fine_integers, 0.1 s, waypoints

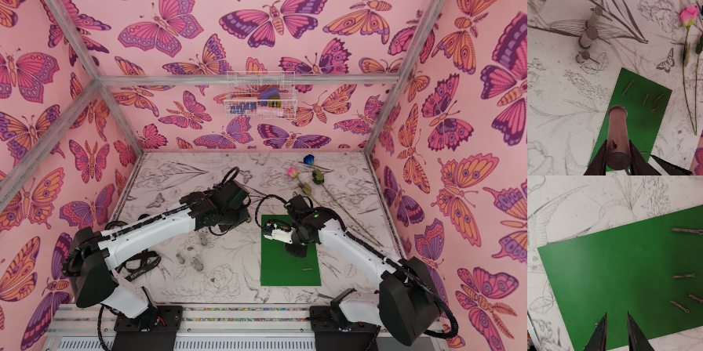R 200 -142 98, 10 29 -95, 97 -25 3, 18. L 274 16 169, 42 -29 -86, 31 -84 44, 19. Camera -126 -62 882, 63 1 -78, 0 -100 -1
20025,-14165,9771,-23257,-18121,-3947,1818,27369,1647,16948,26444,5719,5029,1943

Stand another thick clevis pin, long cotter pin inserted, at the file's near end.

15625,-19158,5330,-21820,-22433,-335,1872,27061,4044,15685,28020,10960,4023,0
